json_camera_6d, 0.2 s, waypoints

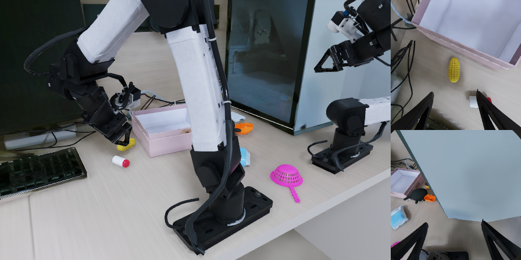R 370 -178 765, -47 22 85, 82 -26 52, 92. L -213 15 736, 12 54 83, 78 47 -42, 72. Camera 377, 0 -91 -41
{"right": {"position": [0.370, -0.178, 0.765], "rotation": [-0.340, -0.939, 0.059, 0.816, -0.263, 0.516], "gripper": 0.092}, "left": {"position": [-0.213, 0.015, 0.736], "rotation": [0.615, -0.698, 0.367, 0.780, 0.467, -0.418], "gripper": 0.072}}

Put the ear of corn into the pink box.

{"right": {"position": [0.370, -0.178, 0.765], "rotation": [-0.340, -0.939, 0.059, 0.816, -0.263, 0.516], "gripper": 0.092}, "left": {"position": [-0.214, 0.009, 0.740], "rotation": [0.616, -0.709, 0.344, 0.777, 0.473, -0.415], "gripper": 0.071}}
